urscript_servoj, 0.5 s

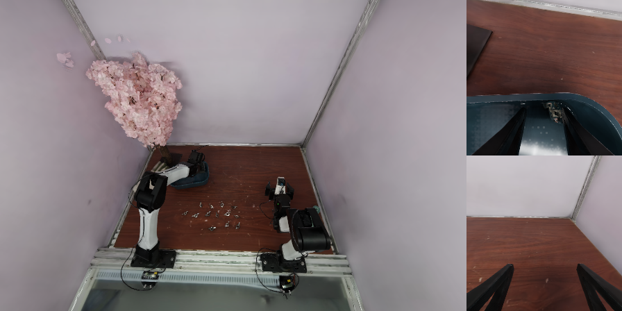R joints 3 89 11 68 10 -1, 363 -318 111, 97 -13 -22, -12 -99 7, 93. L joints -19 125 86 -17 -18 -24, 516 178 38, 59 9 -80, 17 -98 1, 54. Camera -101 -86 930, 63 3 -77, 3 -100 -1
servoj([0.0471, 1.5620, 0.1850, 1.1814, 0.1791, -0.0225]) # right
rq_move(1) # right
servoj([-0.3287, 2.1754, 1.5010, -0.2880, -0.3077, -0.4267]) # left
rq_move(107) # left

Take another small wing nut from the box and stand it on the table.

rq_move(2) # right
servoj([-0.3276, 2.2066, 1.5007, -0.2581, -0.3032, -0.4184]) # left
rq_move(105) # left
